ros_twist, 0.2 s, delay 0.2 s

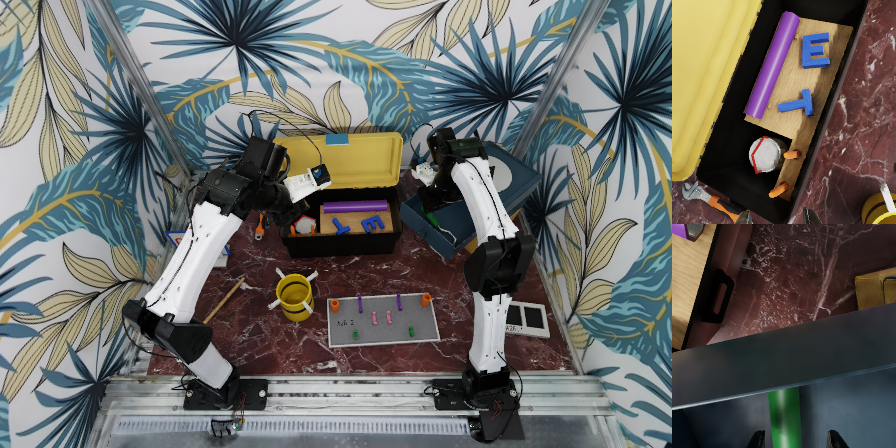R 431 -227 193, 14 5 -99, 44 -90 2, 29. L 344 103 335, 47 -41 -78, -86 -40 -31, 23. Camera -146 11 974, 56 2 -83, 0 -100 -2

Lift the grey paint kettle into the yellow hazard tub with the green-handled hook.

right_twist: {linear: {x: 0.001, y: 0.002, z: 0.000}, angular: {x: 0.02, y: -0.01, z: -0.01}}
right_gripper: {position: 0.028}
left_twist: {linear: {x: 0.000, y: 0.000, z: 0.000}, angular: {x: 0.00, y: 0.00, z: 0.00}}
left_gripper: {position: 0.024}
